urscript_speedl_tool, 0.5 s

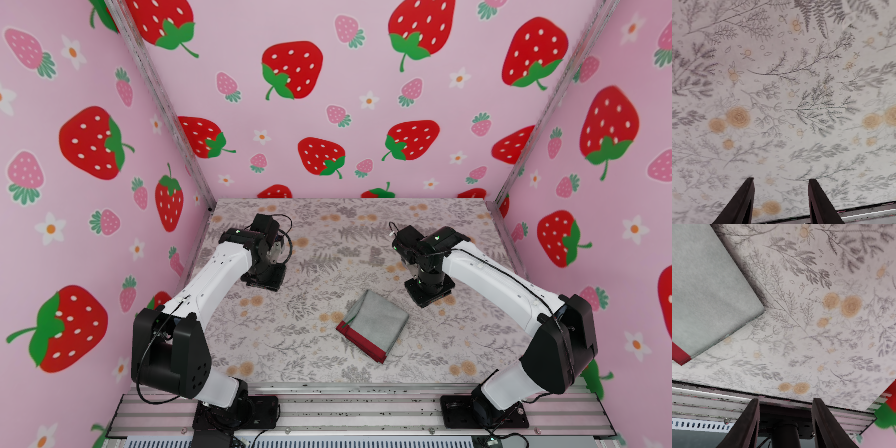R 231 732 358, 16 99 5, 90 -17 39, 36. L -184 749 412, 4 99 15, 97 0 -23, 38. Camera 896, -1 77 64, 100 1 0

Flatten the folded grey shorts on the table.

speedl(in_tool([0.000, 0.013, -0.003, 0.03, 0.02, 0.03]), a=5) # right
rq_move(153) # right
speedl(in_tool([0.000, 0.000, 0.000, 0.00, 0.00, 0.00]), a=5) # left
rq_move(152) # left
